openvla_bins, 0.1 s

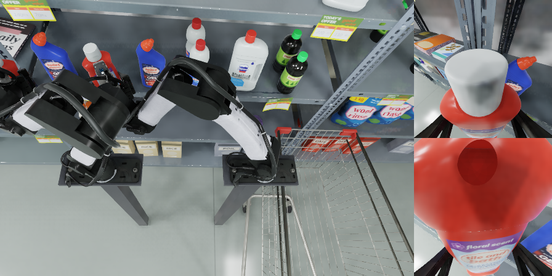R -311 -179 863, -46 -68 57, 88 -42 20, 79. L -537 -160 741, -51 -59 63, 85 -44 28, 75. Camera 476, 9 -42 -90

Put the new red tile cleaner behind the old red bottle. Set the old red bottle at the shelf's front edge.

128 128 128 129 128 128 109 128 128 128 128 128 128 97
